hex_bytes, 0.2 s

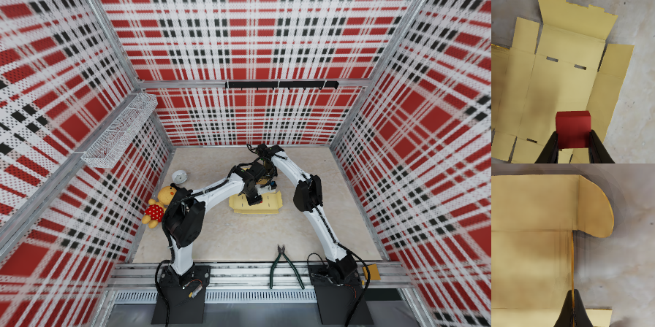R 118 768 513, -1 100 6, 100 1 0, 2. L 52 710 353, 31 95 7, 27 -1 -96, 30. Camera 799, 0 77 64, 100 1 0

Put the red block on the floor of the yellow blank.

800800800800800800FFF8027FF804800800800CBA
